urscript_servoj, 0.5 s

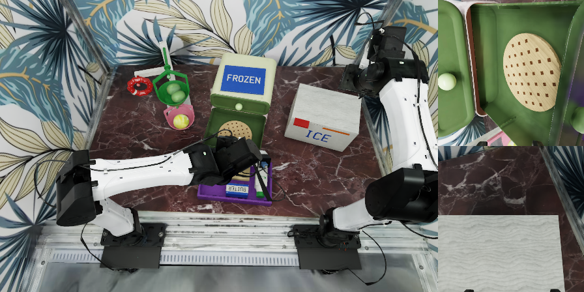R joints -6 85 91 -56 7 9, 388 -369 287, 60 -19 -77, -30 -95 -1, 50. L joints -70 88 67 -34 -43 45, 235 -7 195, 77 -16 -62, -61 12 -79, 28. Camera -127 11 844, 48 3 -88, 1 -100 -2
servoj([-0.1102, 1.4805, 1.5872, -0.9794, 0.1142, 0.1558]) # right
rq_move(113) # right
servoj([-1.2203, 1.5340, 1.1671, -0.5986, -0.7568, 0.7807]) # left
rq_move(173) # left

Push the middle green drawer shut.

rq_move(111) # right
servoj([-1.3366, 1.2789, 0.8060, -0.3355, -0.8906, 0.2122]) # left
rq_move(170) # left
